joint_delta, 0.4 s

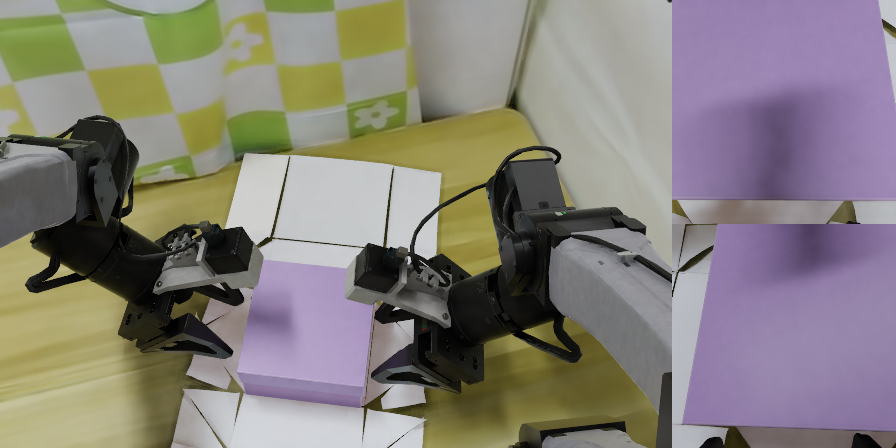R joints -8 61 27 -45 -44 -73, 178 -130 63, 22 68 -70, 94 -35 -4, 60. L joints -21 106 65 -52 45 91, 243 12 56, -30 -63 -71, -93 37 5, 57. Camera -125 0 726, 55 -15 -82, -26 -97 0

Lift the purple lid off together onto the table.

R537510495574524567501 L477493492553502463501
